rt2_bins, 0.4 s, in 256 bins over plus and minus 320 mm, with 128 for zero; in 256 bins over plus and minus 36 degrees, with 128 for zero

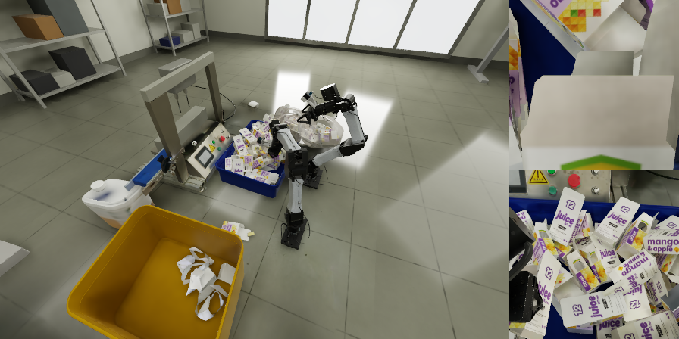R 143 -224 440, 85 -2 -53, 2 -100 7, 95. L 251 -118 205, 18 -27 -94, -5 -96 27, 44. Camera -44 810 1017, 30 -65 -70, -91 -42 0

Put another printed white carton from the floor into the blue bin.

0 128 128 128 128 128 128 0 128 128 128 128 128 128 143
